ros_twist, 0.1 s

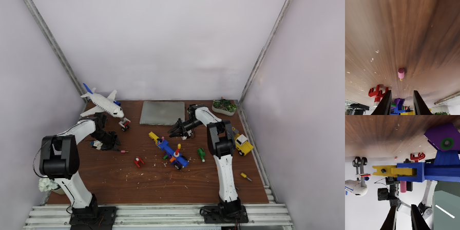R 378 -52 114, -28 89 -37, -96 -30 1, 21. L 328 249 55, 1 -38 -92, 100 -1 1, 32. Camera -120 -53 896, 63 -1 -78, -1 -100 1

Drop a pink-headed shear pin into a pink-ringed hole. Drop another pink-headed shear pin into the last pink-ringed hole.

right_twist: {linear: {x: 0.000, y: 0.000, z: 0.000}, angular: {x: 0.00, y: 0.00, z: 0.00}}
right_gripper: {position: 0.021}
left_twist: {linear: {x: 0.009, y: -0.005, z: -0.015}, angular: {x: 0.00, y: 0.00, z: 0.00}}
left_gripper: {position: 0.032}
